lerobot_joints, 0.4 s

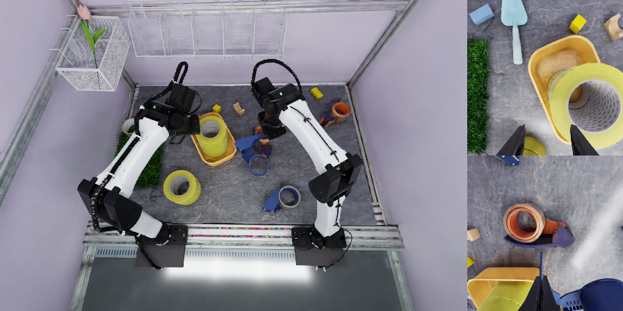R joints 30 119 121 -86 6 97, 369 -109 178, 15 -2 -99, -92 -38 -13, 3. L joints -21 97 93 -64 -9 -24, 376 188 198, 40 1 -92, 9 -100 3, 46. Camera 0 0 851, 38 3 -93, 2 -100 -3
{"right_j1.pos": 29.9, "right_j2.pos": 118.6, "right_j3.pos": 121.0, "right_j4.pos": -85.5, "right_j5.pos": 5.6, "right_j6.pos": 96.9, "right_grip.pos": 3, "left_j1.pos": -21.2, "left_j2.pos": 97.0, "left_j3.pos": 93.0, "left_j4.pos": -63.5, "left_j5.pos": -9.3, "left_j6.pos": -24.4, "left_grip.pos": 50}

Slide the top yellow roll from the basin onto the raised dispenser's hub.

{"right_j1.pos": 29.9, "right_j2.pos": 118.6, "right_j3.pos": 121.0, "right_j4.pos": -85.5, "right_j5.pos": 5.6, "right_j6.pos": 96.9, "right_grip.pos": 0, "left_j1.pos": -22.5, "left_j2.pos": 103.4, "left_j3.pos": 101.1, "left_j4.pos": -68.5, "left_j5.pos": -10.5, "left_j6.pos": -25.8, "left_grip.pos": 51}
